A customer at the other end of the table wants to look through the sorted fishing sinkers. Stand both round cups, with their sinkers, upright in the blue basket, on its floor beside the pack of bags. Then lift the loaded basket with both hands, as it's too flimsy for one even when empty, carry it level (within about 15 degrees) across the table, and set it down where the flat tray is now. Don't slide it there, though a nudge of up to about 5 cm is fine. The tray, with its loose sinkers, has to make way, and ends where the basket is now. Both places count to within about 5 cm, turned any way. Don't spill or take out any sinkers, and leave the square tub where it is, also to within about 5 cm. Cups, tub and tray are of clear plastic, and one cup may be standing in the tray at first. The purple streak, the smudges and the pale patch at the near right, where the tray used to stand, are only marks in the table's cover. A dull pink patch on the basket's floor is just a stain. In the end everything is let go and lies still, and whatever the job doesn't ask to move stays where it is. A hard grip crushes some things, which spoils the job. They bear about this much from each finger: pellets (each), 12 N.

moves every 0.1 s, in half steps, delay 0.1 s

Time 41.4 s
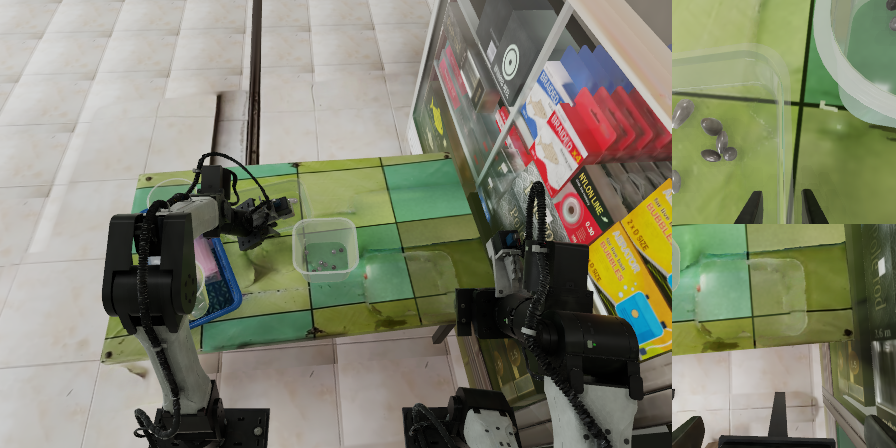C557 R562653313499587550600502498093 L468697379557575532525521405021

L496504502500498502479
L496504500500500502482
L501466516
L505432530
L532400544
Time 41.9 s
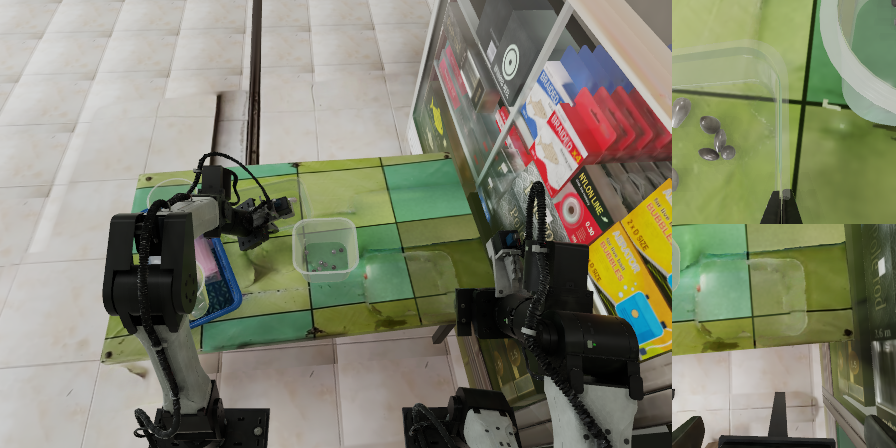C557 R562653313499587550600502498093 L467697379556576532526520405001

L558380551
L596388535
L619400522
L630414510
L630418508
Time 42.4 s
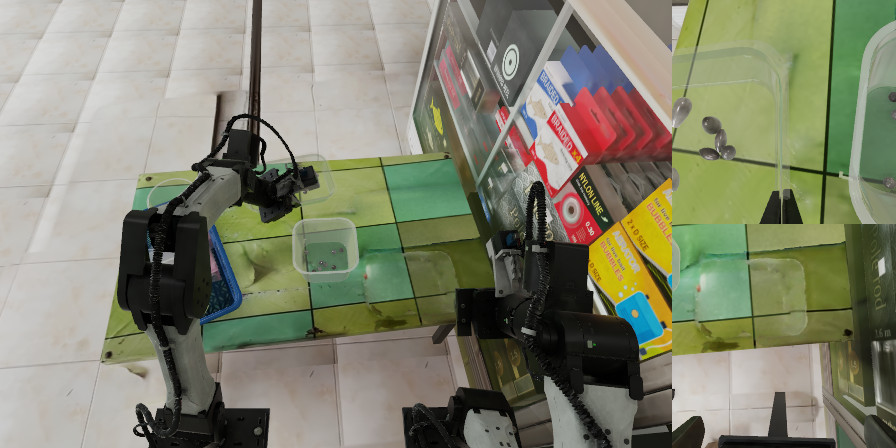C557 R562653313499587550600502498093 L484680387556577530522521405001

L628428504500496498499
L628436500
L631446490500496498499
L631448484502496498499
L631454474504498498499
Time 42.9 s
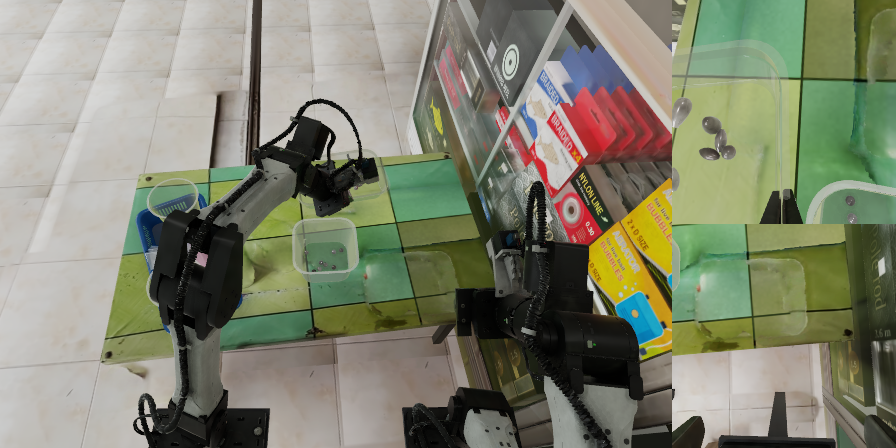C557 R562653313499587550600502498093 L513672383557578527519519404001

L632458470506498498499
L626474462506496496499
L622490458508496496499
L606514455510494494499
L594534456512494493499
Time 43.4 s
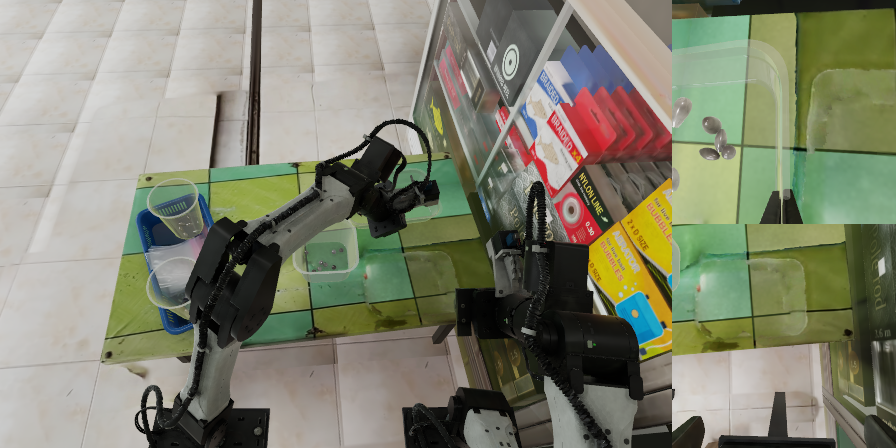C557 R562653313499587550600502498093 L540674370556580522515516402001

L572556461512492493499
L558560469514492491499
L549552486517492489499
L546540498519492485499
L541524514519494483499
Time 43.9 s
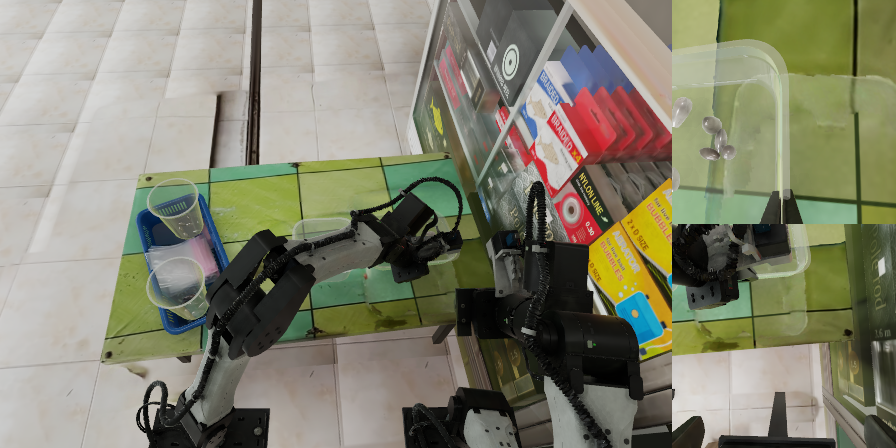C557 R562653313499587550600502498093 L550692355553583520514514402001

L535516522519494483499
L523518521513496489499
L515522517508496492499
L509516512506498496499
L504514508
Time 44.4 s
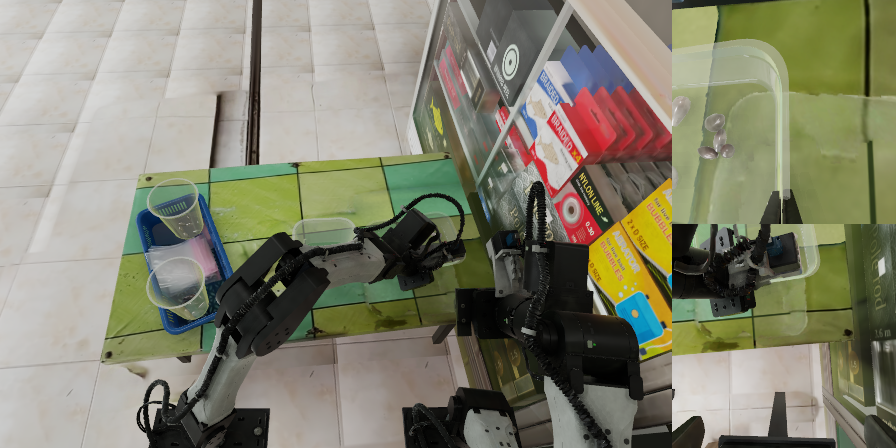C557 R562653313499587550600502498093 L554696356558577526517520404001

L500512504
L500510502
L500510502
L498510502
L498510502
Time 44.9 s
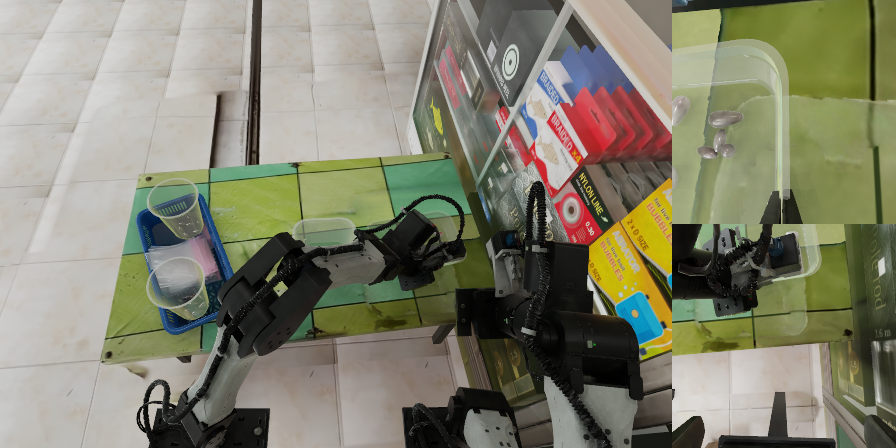C557 R562653313499587550600502498093 L555697357558576528518521404001

L498508500
L496508500
L496506500
L496506498
L496506498
L496506498
L496506498
L496506498
L496506498
L496506498
L496504498
L496504498498500502531
L496504498498500502531
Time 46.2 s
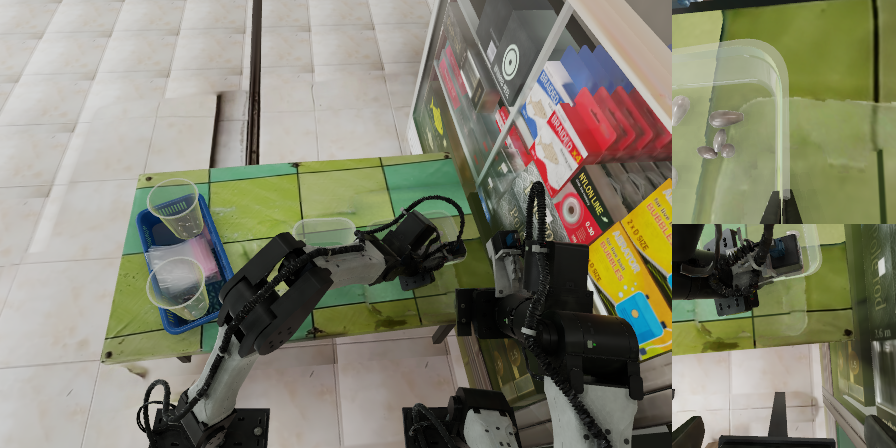C557 R562653313499587550600502498093 L555697357558576528518522404006

L494462496500500500520
L496406498504500494500
L490358494504500494500
L488314493506500492500
L500294504513500487540
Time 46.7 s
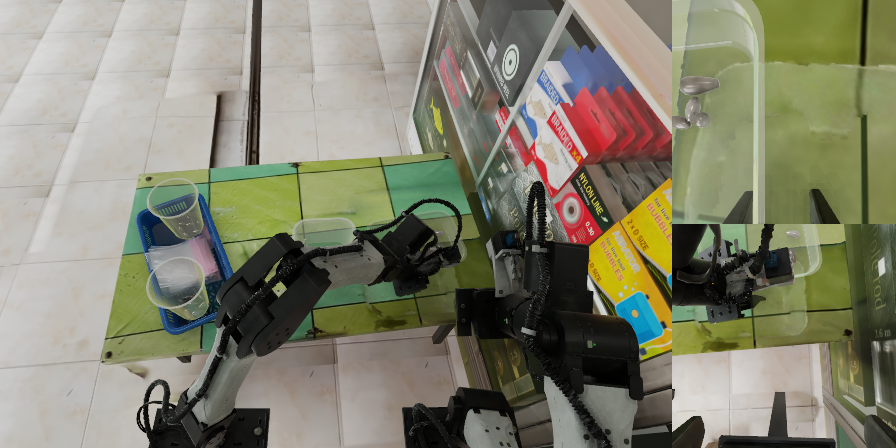C557 R562653313499587550600502498093 L550699353552582523516516403031

L506294510515500483540
L504340508513500485540
L500384504509500488523
L506428504508500490512
L514444511511500486500
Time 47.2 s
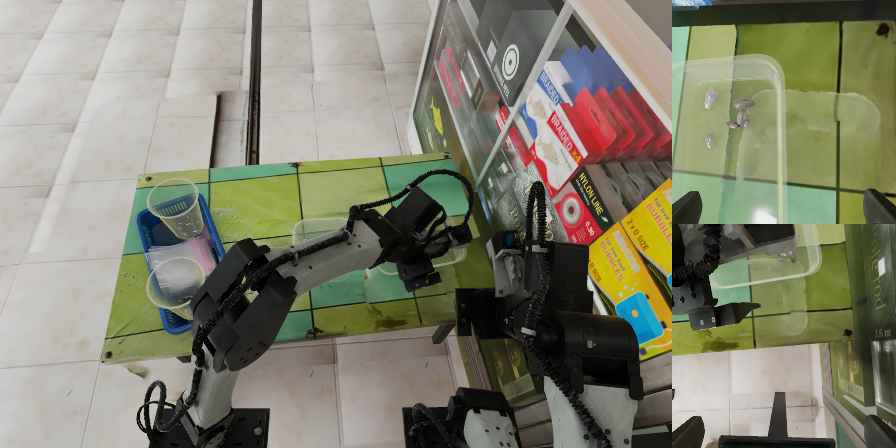C557 R562653313499587550600502498093 L549680352553582523517517403092

L519438515513500485500
L517438517513500485500
L517438519513500483500
L517438519513500483500
L519438517513500485500
L519438515513500485500
L519438515513500485500
L517440517513500485500
L515444515513500487500
L512456511509500488500
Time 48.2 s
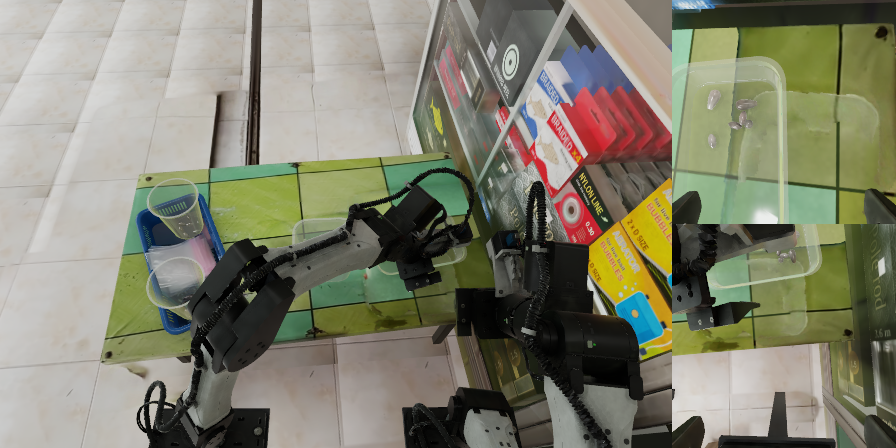C557 R562653313499587550600502498093 L550677353554580525517519403092

L508476504504500494500
hold
L500510498
L498512498
L498510498
L498510498
L498510498
L498510498
L498510498
L498510498
L498510498
L498510498
L498510498
L498510498
L498508498
L498510498
L498508498
L498508498
L498508498
L498508498
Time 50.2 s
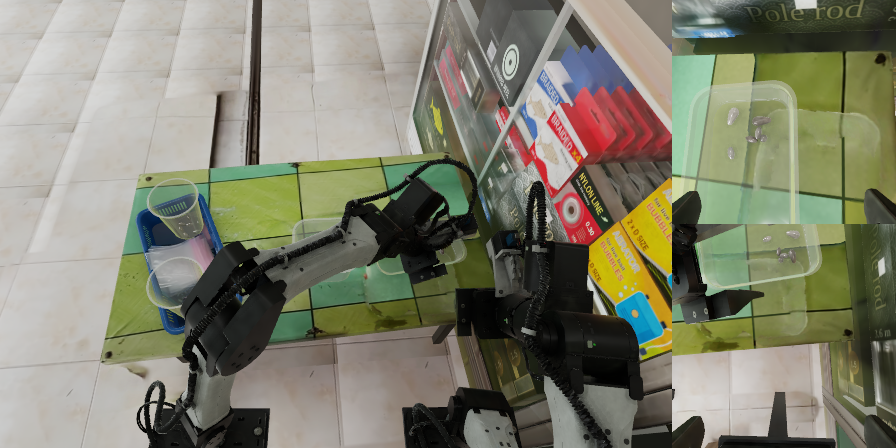C557 R562653313499587550600502498093 L551671354558577528518522404092

L498508498
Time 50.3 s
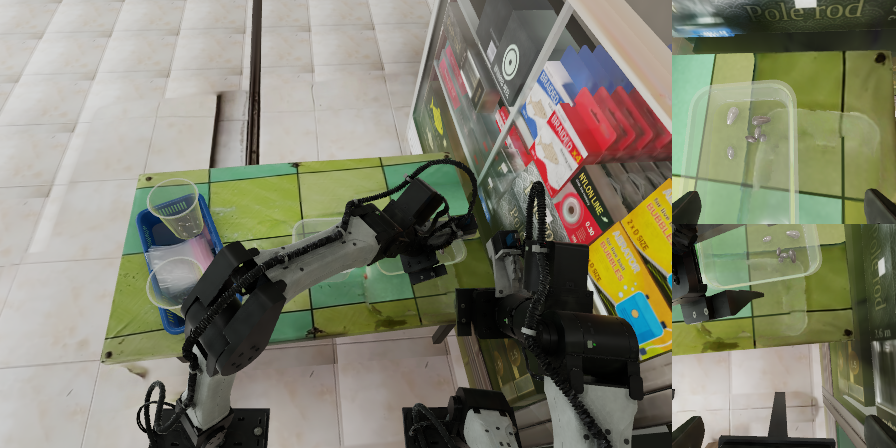C557 R562653313499587550600502498093 L551671354558577528518521404092

done
